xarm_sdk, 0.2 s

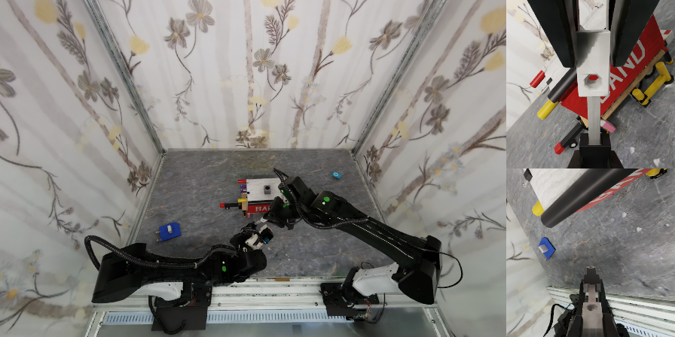R 206 -1 216, 19 60 -78, -36 -69 -62, 15. L 195 58 156, 93 -23 -30, -37 -68 -63, 19. Camera -127 63 893, 64 -2 -77, -1 -100 1
right.set_servo_cartesian([205.9, -0.7, 216.0, -141.5, 4.7, -23.8])
right.set_gripper_position(138)
left.set_servo_cartesian([194.7, 58.2, 156.2, -115.1, -45.8, -85.3])
left.set_gripper_position(175)

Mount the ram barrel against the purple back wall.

right.set_servo_cartesian([205.4, 9.7, 204.2, -141.7, 4.4, -23.7])
right.set_gripper_position(0)
left.set_servo_cartesian([195.1, 54.5, 160.1, -115.0, -46.9, -85.7])
left.set_gripper_position(71)
